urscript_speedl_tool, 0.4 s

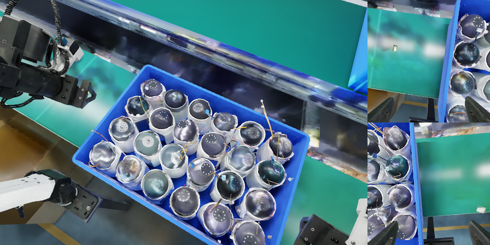R 287 465 -32, 25 89 38, 84 0 -54, 91. L -291 468 317, 14 90 42, 94 2 -35, 93. Camera 735, 0 90 43, 100 0 0

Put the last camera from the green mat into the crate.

speedl(in_tool([0.000, 0.000, 0.000, 0.00, 0.00, 0.00]), a=5) # right
rq_move(8) # right
speedl(in_tool([0.000, 0.000, 0.001, 0.01, 0.00, -0.01]), a=5) # left
rq_move(1) # left
